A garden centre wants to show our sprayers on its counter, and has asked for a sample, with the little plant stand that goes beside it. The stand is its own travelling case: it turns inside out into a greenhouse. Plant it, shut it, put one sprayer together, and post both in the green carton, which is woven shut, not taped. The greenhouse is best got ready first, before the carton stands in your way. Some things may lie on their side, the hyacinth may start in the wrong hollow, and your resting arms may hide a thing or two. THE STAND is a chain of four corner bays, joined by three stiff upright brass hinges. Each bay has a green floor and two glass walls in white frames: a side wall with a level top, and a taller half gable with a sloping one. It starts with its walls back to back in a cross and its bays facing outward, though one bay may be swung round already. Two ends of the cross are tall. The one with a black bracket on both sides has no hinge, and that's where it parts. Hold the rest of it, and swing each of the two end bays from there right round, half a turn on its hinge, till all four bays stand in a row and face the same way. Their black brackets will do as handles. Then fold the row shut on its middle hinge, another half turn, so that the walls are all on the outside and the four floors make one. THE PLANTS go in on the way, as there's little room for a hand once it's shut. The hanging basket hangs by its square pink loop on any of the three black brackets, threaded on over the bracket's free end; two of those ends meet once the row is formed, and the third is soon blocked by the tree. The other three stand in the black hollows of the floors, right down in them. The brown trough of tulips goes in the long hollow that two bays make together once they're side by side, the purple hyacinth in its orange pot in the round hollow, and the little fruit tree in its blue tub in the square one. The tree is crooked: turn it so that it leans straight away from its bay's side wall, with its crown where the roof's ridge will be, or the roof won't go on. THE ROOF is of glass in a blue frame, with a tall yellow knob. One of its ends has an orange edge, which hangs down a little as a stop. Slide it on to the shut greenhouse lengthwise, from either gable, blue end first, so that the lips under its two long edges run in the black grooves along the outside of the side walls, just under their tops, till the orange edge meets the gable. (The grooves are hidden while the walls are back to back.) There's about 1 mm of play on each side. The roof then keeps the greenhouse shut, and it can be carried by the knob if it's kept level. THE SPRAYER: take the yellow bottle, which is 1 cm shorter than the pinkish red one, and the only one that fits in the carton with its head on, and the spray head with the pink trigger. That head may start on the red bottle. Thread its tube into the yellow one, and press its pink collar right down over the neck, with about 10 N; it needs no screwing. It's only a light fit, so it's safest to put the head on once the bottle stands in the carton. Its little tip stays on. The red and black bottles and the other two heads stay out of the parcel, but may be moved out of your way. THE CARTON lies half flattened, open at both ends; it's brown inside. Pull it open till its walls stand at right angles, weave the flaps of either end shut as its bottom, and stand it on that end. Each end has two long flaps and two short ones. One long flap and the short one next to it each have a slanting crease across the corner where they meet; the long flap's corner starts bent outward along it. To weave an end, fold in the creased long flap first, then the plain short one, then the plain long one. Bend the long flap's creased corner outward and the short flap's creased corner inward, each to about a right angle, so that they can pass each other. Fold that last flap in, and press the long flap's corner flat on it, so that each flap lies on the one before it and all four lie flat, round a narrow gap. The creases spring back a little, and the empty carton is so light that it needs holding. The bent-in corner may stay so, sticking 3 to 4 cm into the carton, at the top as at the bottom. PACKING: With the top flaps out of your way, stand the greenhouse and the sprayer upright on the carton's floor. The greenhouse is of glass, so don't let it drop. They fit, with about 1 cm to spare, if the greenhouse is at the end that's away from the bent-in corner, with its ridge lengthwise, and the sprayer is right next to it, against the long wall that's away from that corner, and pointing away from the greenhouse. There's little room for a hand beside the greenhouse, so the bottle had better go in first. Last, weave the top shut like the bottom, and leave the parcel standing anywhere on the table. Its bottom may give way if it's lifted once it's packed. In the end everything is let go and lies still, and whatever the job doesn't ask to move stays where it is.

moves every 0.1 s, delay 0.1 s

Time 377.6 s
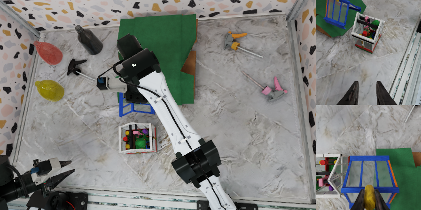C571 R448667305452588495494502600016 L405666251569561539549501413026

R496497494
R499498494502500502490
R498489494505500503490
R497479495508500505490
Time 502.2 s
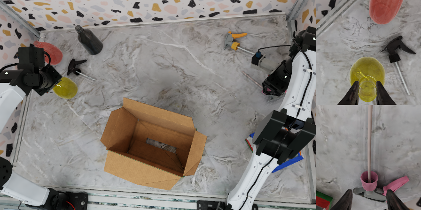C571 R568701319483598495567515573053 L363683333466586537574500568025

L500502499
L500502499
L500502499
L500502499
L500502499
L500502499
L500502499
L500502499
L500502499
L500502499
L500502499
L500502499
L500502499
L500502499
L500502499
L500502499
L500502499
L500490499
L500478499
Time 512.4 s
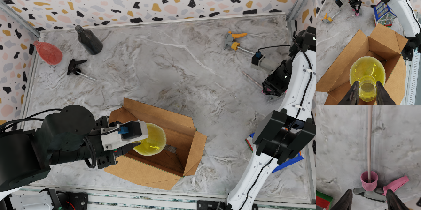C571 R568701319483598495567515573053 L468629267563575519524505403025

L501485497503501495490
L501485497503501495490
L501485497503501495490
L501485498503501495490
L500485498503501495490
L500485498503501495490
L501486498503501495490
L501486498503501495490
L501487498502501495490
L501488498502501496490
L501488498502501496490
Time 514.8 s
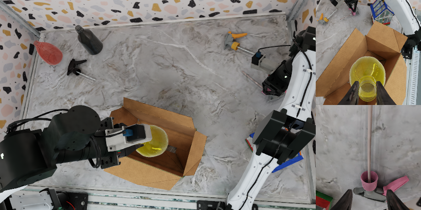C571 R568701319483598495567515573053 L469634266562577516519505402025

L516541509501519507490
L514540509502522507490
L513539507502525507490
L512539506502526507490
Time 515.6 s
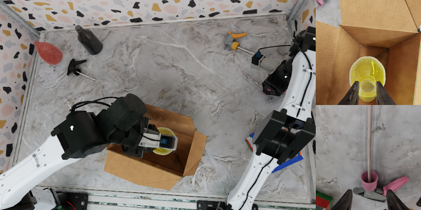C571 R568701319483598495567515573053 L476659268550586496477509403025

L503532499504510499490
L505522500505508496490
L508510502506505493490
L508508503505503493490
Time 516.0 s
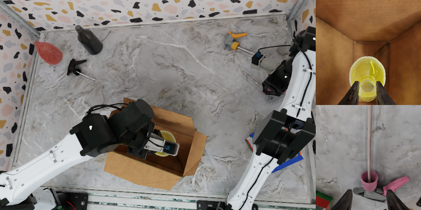C571 R568701319483598495567515573053 L475672268547588493470509405025

L508506502504502494490
L508505502503502495490
L506500501502502495490
L505500500502501496490
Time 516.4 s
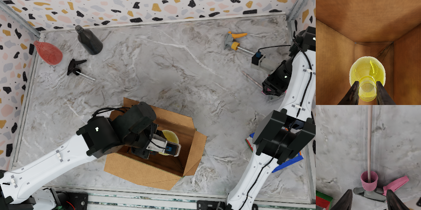C571 R568701319483598495567515573053 L477677269549587495469512406025

L504502499501501497490
L503501499
L504501499
L504503499
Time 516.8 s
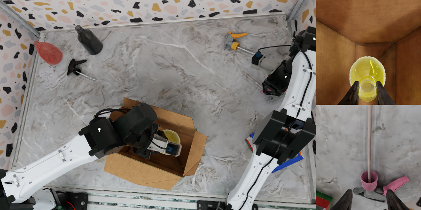C571 R568701319483598495567515573053 L477678269550586495469513406025

L503505499
L503507498
L504508499
L504508499
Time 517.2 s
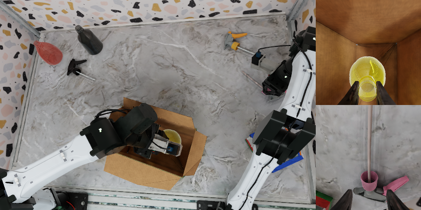C571 R568701319483598495567515573053 L478679269551586496469514406025

L503507499
L502507498
L501507498
L501507498
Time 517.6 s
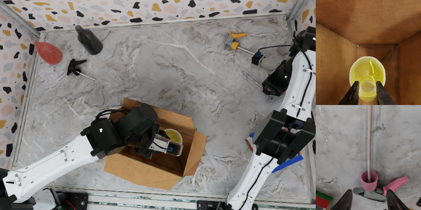C571 R568701319483598495567515573053 L479679270552585496469515406025

L501506498
L501506498
L501506498
L501506498
L501506498
L501506498
L501506498
L501506498
L501505498
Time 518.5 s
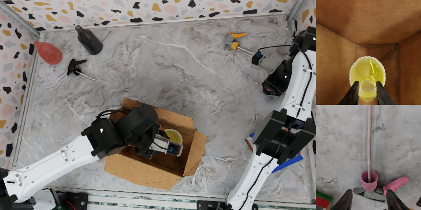C571 R568701319483598495567515573053 L479680270552586496469514406025

L500503498
hold
hold
hold
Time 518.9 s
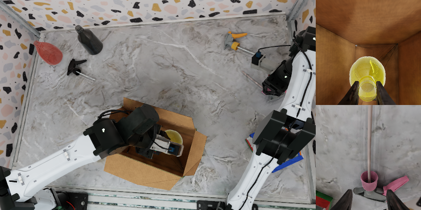C571 R568701319483598495567515573053 L479681269551586495469514406025

L500499499500500500520
L500499499500500500520
L500500499500500500518
hold
hold
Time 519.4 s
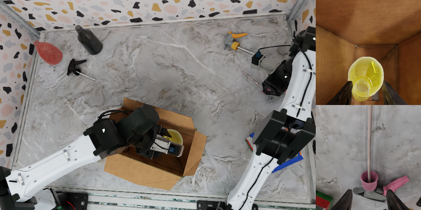C571 R568701319483598495567515573053 L479681269552586495469514406044

hold
L499489500
L499478500
L498467500499499500500
L498458500
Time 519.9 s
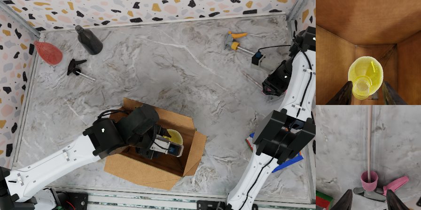C571 R568701319483598495567515573053 L479677269552585495469514406044

L493453499496496501500
L487450499493493503500
L483449498492488502500
L481454496490484501500
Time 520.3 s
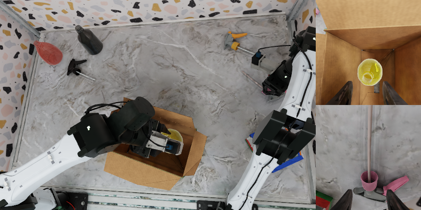C571 R568701319483598495567515573053 L480660269555583496471515405044

L478463495490479500500
L478461497492476497500
L480454498496474494500
L480448499499473491500
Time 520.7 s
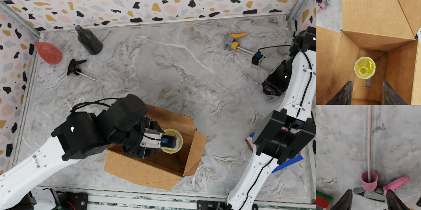C571 R568701319483598495567515573053 L477653268555583498489505401044

L482454500500476492500
L485463501500479493500
L491477503500485496500
L494485504501489498500
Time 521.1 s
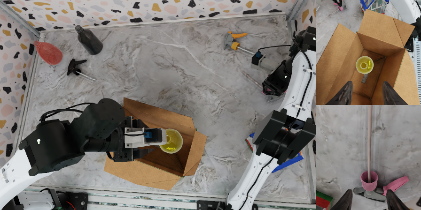C571 R568701319483598495567515573053 L473643267560580506506504400044

L495488505502492498500
L495488504503494498500
L495488504503496498500
L495487504503496498500
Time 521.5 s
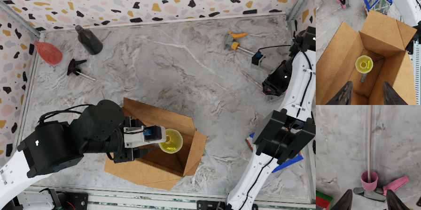C571 R568701319483598495567515573053 L473643267559580508511502401044

L495487504504497498500
L495487504504497498500
L495487504504497498500
L495487504504497498500
L495487504504497498500
L495487503503497498500
L496488502502498498500
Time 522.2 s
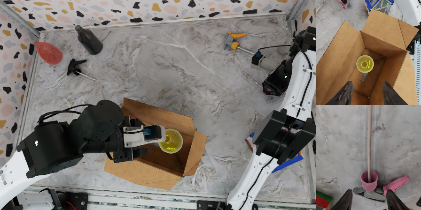C571 R568701319483598495567515573053 L473643268559580510512503401044

L498491501502498498500
L499494502
L499494502
L499494501
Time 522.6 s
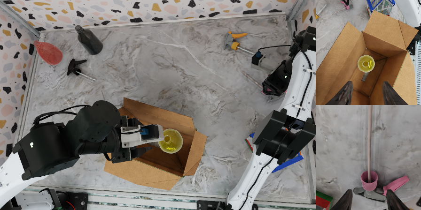C571 R568701319483598495567515573053 L472641268559580511513504401044

L500494501
L500494501
L500494501
L500494501
L500494501
L500495501
L500495500
L500495501
L500497501
L501498501
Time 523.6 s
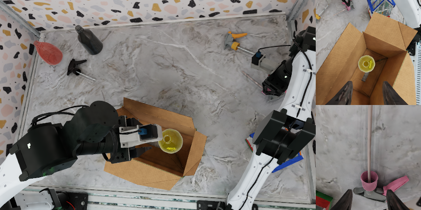C571 R568701319483598495567515573053 L472640268560579512514505401044

L501498501
R499506500501500500500 L501498501
R498512499 L501498501
R498515500502499500500 L501498501
R500510503504499499500 L501498501
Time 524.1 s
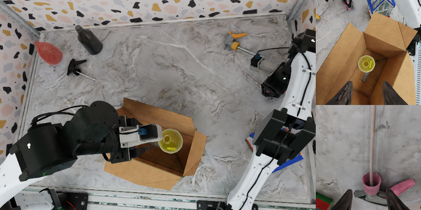C571 R567704317482598492567518572053 L472640268560579512514505401044

R500505506506500499500 L501498501
R500503506506499499500
R500503506506499499500
R500505506505499500500
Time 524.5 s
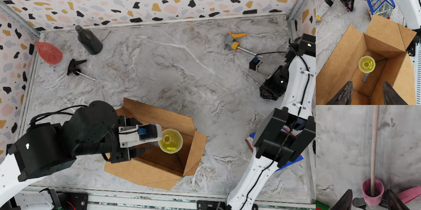C571 R567707317483598494567516573053 L472640268561579512514505401044

R499506505504499500500
R499503504504499500500
R499501503503499500500
R499498503503499500500
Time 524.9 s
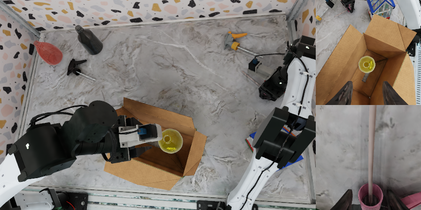C571 R567709318483598496567515573053 L472640268561579512514505401044

R499497503
R499497502
R498497502
R498497502
R498497501
R498497502
R498497501
R498497501
R498497501
R498497501
R498497501
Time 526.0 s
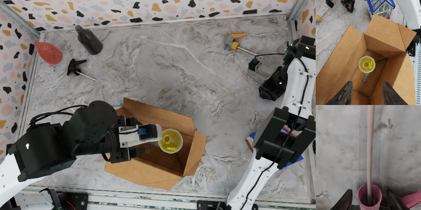C571 R567709318483599497567514573053 L472640268561579512514505401044

R499497502
R499498502
hold
hold
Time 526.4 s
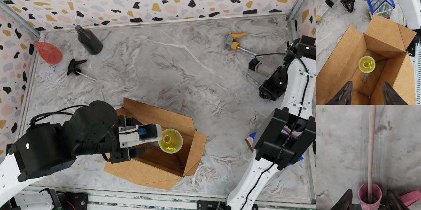C571 R567709319483599498567513573053 L472640268561579512514505401044

hold
R499501500500500500460
R500500500500500500460
R500500500500500500465
R500500500500500500471
